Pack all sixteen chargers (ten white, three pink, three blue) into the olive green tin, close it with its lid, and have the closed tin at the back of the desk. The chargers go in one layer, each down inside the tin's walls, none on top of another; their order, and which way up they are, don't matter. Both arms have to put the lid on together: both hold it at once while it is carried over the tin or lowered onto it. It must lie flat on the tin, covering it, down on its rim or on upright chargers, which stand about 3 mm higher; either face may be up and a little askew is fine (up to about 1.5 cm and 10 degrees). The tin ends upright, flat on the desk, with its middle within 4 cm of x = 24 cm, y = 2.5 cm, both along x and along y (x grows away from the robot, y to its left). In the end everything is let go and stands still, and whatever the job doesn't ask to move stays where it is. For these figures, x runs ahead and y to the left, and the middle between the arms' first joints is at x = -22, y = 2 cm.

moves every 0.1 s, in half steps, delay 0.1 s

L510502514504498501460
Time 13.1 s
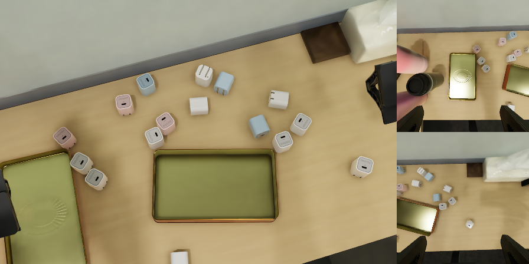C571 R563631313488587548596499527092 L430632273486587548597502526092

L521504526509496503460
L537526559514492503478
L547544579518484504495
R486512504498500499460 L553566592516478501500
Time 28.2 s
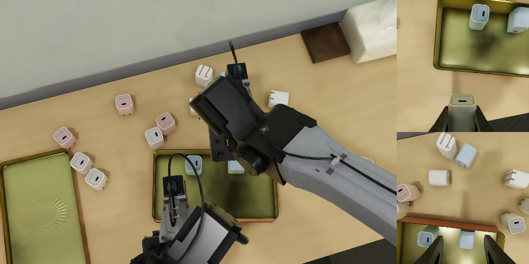C571 R514686316492592538599502517052 L491688270499593536599497510029

R472512605494376492500 L514490638501522503490
R466518598494370494500 L511498610499520504490
R464520598495368496500 L507502583499518504490
R466518575496386499500 L502524537497516503490
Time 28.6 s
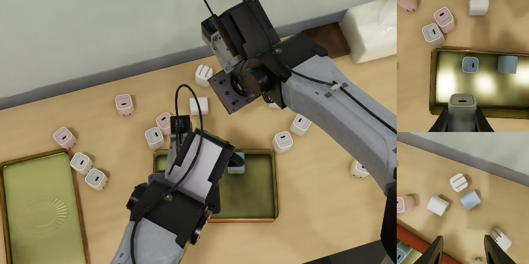C571 R513686337480594529577497564052 L493687291500593537600498505029

R469516553499406504500 L497544509494512504490
R476534515496438505500 L494546494492508504490
R484552492492462506500 L490548486490506505490
R489556482488478504500 L489538488490504503490
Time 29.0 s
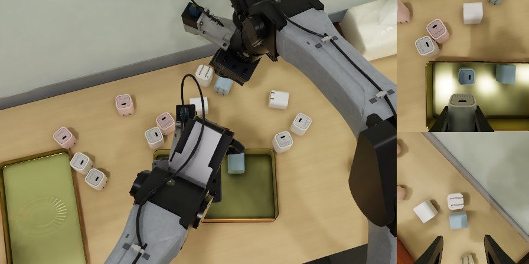C571 R510687347472594520545494589052 L494689294501593537600498502029

R494554481488488504500 L492530491492504504490
R497548478486494504500 L492526491492504504490
R500544477484496505500 L491526490492504504490
R499540478484496505500 L491524490494504504490
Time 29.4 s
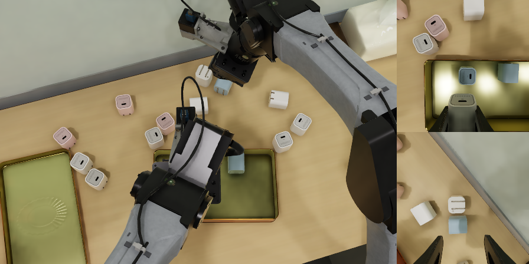C571 R509690348471594520540493592052 L493690294501593537600498501029

R499540478484496503500 L492524491494504504490
R499540478484498503500 L492522493495504502490
R501538479484498503500 L495514496
R500534481486500504500 L496506499
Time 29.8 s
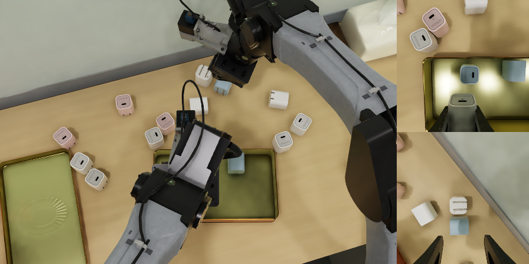C571 R508691347470594517539495592052 L493693293501594535600499500029

R500520487490500503500
R500508494
hold
hold
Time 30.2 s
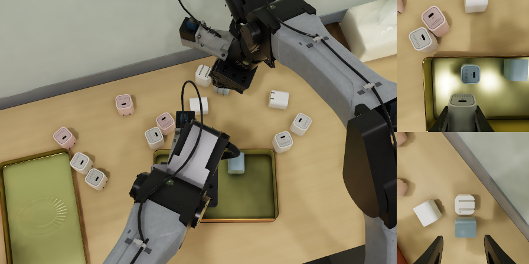C571 R509694345469594513538500592052 L492693293501594534600499499029

hold
hold
R506512502 L499524502
R509526505501502498500 L496546505
R506538506 L494560500
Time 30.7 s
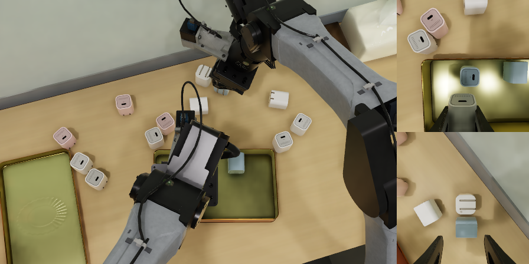C571 R509695345469594512539501592052 L493695294502593536600499499029

R502546505 L494560494
R501546503 L498542495
R502542501 L499526496
R502528501 L499512497
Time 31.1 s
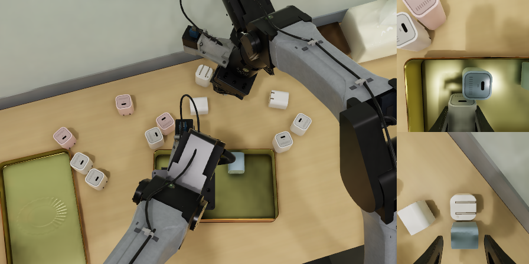C571 R509703345469594512539501592052 L492704294501594534600499499029

R501518503 L501506498
R501510504 L504492506503498499514
R501506504 L506480513505498498513
R497490509504500499473 L508478513505498498509
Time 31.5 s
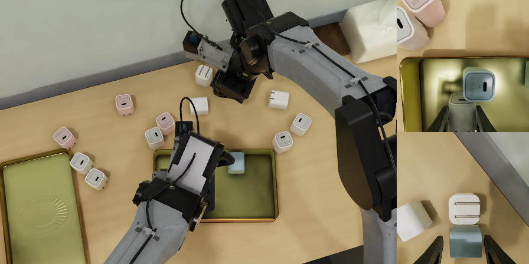C571 R510706345469594512539501592052 L492706293501594534600499499041

R494476517508500503473 L508480513505500498500
R494476517508500503487 L507480515505500498500
R494476517508500503492 L508480513505498498500
R494476517508500503492 L508480513505498498500
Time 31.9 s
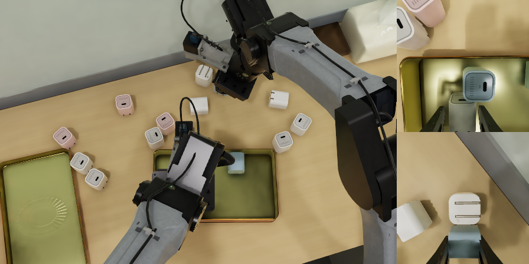C571 R510706345469594512539501592034 L492705293501594534600499499041

R494476517508500503492 L508480513505498498500
R492476516508500503490 L505462510507500498500
R492478516508500503490 L502446505507500498500
R493458514508500503490 L504424506508500496500
R496442511508500503490 L507404515510500497500
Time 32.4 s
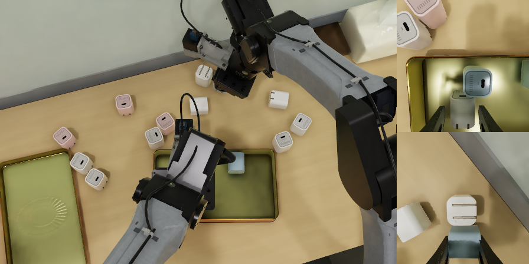C571 R509704346468594513539500592034 L491702293500594533600500499041

R498418506506500502490 L485422520510508497506
R499396504508500503490 L457452519509518499506
R489408483508496503490 L413470525510536501500
R480430459508492503490 L389476534512554502500
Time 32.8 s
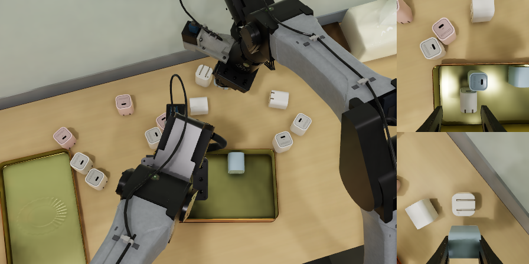C571 R509697346469595511539502592034 L487692297503593537600498497047

R460452419506482502490 L379480545514570503500
R441466382503474499490 L382486548511580504500
R425478360501468498490 L391490553515588501500
R425482362502468501490 L393494558515590499500
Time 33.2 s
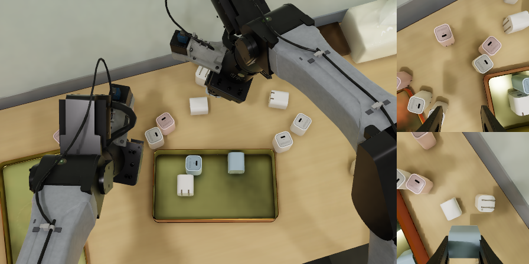C571 R503689334467594510530500595034 L462688306510591541597500476047

R434488365502472501490 L393502552516590497500
R440494367502474501490 L395502555518590496500
R442496366501474498490 L422498549521578494500
R442498366501476498490 L447496543521566494500
